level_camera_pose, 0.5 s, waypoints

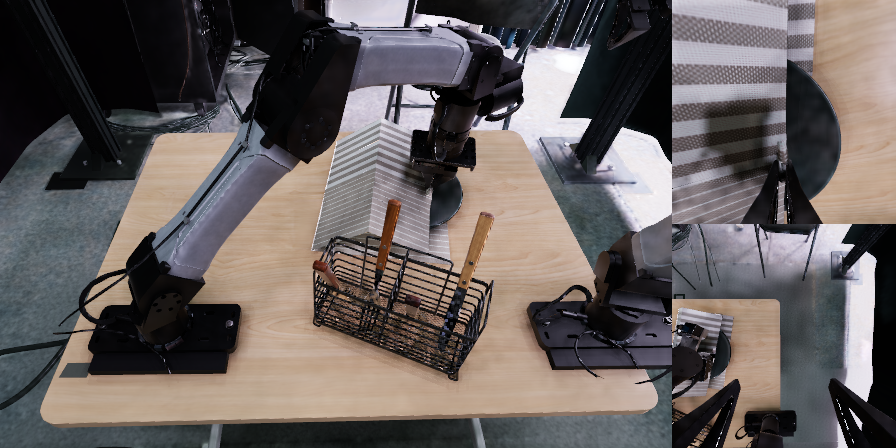R 428 252 565, 0 89 45, 100 -1 2, 95. L 172 501 546, -3 99 13, 98 5 -17, 9. Camera 552, 0 75 67, 100 -1 0
R607563391500589545600499502095 L543625387497599513598505483009

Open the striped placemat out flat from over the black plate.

L553619392531595510595470491000
